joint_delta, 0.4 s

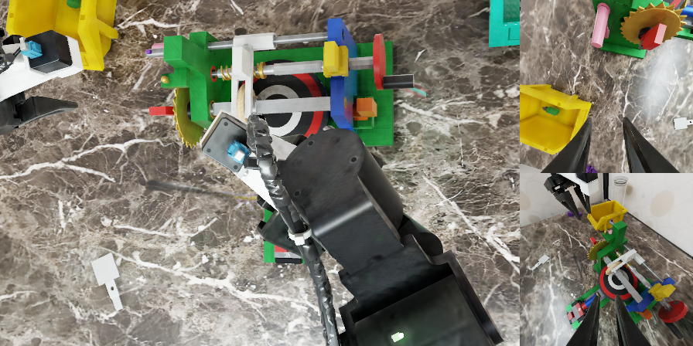R joints 30 89 62 -11 -21 -16, 351 -30 177, 46 68 -58, 83 -56 0, 22. L joints -3 120 110 -72 20 74, 434 238 136, 14 -33 -93, -97 -23 -6, 42. Camera 299 -189 692, 7 32 -95, 3 -95 -32

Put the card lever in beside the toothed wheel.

R500500500500500500501 L570532499515484455501
